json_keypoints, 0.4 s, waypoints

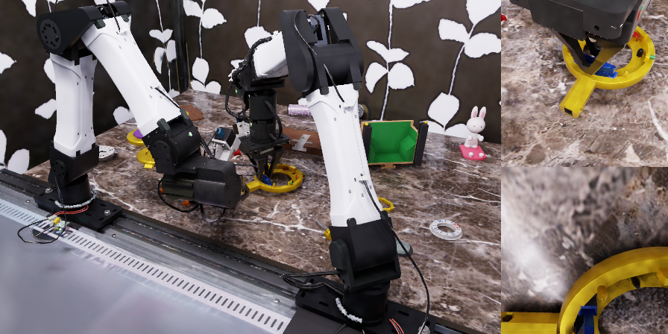R 268 6 37, 2 0 -100, 87 -50 2, 21. L 151 15 55, 86 -3 -51, -3 -100 2, 56. Camera -500 -400 527, 76 44 -48, 49 -87 -1
{"right": {"points": [265.5, 5.4, 156.8, 250.6, 16.2, 36.5, 286.2, -4.4, 37.3]}, "left": {"points": [48.2, 19.2, 116.5, 150.1, -22.8, 55.7, 152.1, 53.0, 54.0]}}

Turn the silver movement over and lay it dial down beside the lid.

{"right": {"points": [259.8, 0.3, 183.3, 249.6, 16.0, 63.0, 285.1, -4.6, 64.3]}, "left": {"points": [64.6, 72.4, 130.9, 165.2, 44.0, 60.5, 146.7, 117.4, 46.5]}}
